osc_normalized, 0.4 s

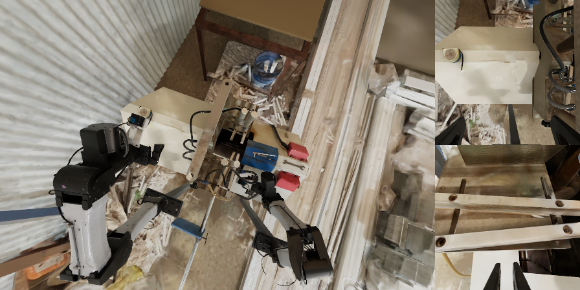R 252 -40 -39, 1 76 -65, 100 -3 -1, 15. L 276 358 303, 48 1 -88, 3 -100 0, 95. Camera 287 102 834, 12 5 -99, 35 -94 0

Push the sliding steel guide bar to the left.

[-0.005, 0.057, -0.008, -0.002, 0.003, 0.001, 0.70, 0.000, 0.000, 0.000, 0.000, 0.000, 0.000, -1.00]
